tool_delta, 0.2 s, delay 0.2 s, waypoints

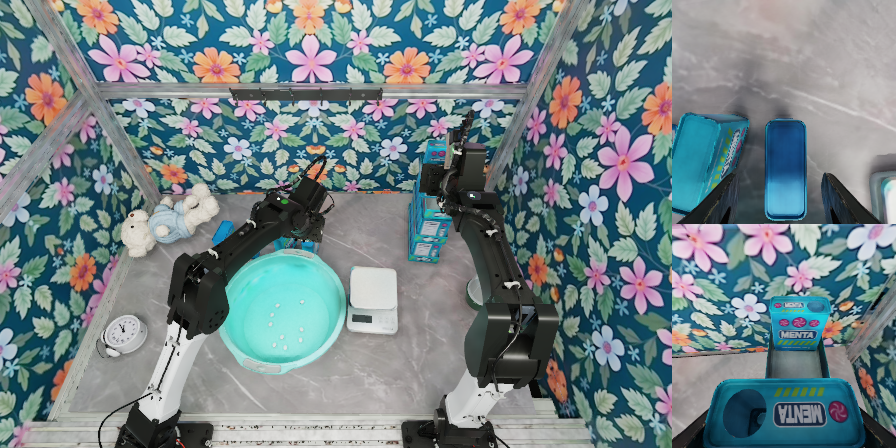R 261 588 635, 5 47 88, 100 0 -6, 80. L -79 784 606, 8 87 48, 98 1 -18, 59. Camera 905, 0 78 63, 100 0 0

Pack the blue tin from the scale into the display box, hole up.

R510518497498502501490 L502501499500501500501
